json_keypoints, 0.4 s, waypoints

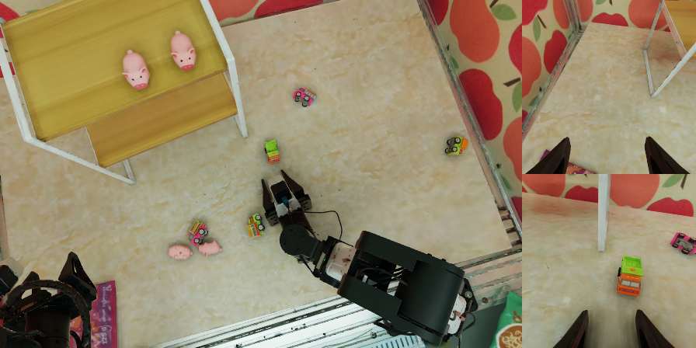R 348 -66 20, 95 11 -29, 14 -99 8, 47. L 278 352 182, 81 15 -57, 18 -98 0, 70. Camera 235 -2 769, 18 -5 -98, -27 -96 0
{"right": {"points": [233.5, -79.3, 54.4, 342.9, -33.1, 16.9, 352.2, -98.8, 22.1]}, "left": {"points": [181.2, 334.3, 250.8, 286.3, 307.6, 182.5, 270.3, 395.9, 182.4]}}

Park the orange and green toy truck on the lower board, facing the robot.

{"right": {"points": [272.6, -82.6, 53.9, 389.5, -47.8, 28.9, 390.5, -114.0, 29.2]}, "left": {"points": [181.1, 334.3, 250.7, 286.4, 307.3, 182.7, 270.3, 396.3, 182.6]}}
